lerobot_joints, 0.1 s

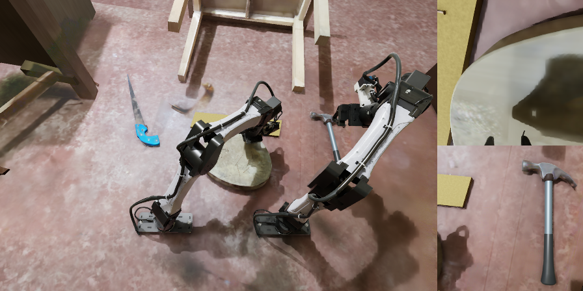R joints -41 92 112 -88 -18 -37, 281 -391 310, 49 1 -87, 1 -100 -1, 92. L joints -47 127 112 -70 -10 28, 334 -88 88, 20 7 -98, -94 -26 -21, 16. Camera -162 40 915, 48 -1 -88, 2 -100 2
{"right_j1.pos": -41.0, "right_j2.pos": 91.6, "right_j3.pos": 111.7, "right_j4.pos": -88.0, "right_j5.pos": -18.5, "right_j6.pos": -37.5, "right_grip.pos": 100, "left_j1.pos": -47.0, "left_j2.pos": 127.1, "left_j3.pos": 112.3, "left_j4.pos": -70.4, "left_j5.pos": -10.4, "left_j6.pos": 28.2, "left_grip.pos": 18}

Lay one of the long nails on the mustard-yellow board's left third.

{"right_j1.pos": -41.0, "right_j2.pos": 91.6, "right_j3.pos": 111.7, "right_j4.pos": -88.0, "right_j5.pos": -18.5, "right_j6.pos": -37.5, "right_grip.pos": 100, "left_j1.pos": -49.2, "left_j2.pos": 120.7, "left_j3.pos": 107.9, "left_j4.pos": -70.9, "left_j5.pos": -6.4, "left_j6.pos": 42.4, "left_grip.pos": 20}
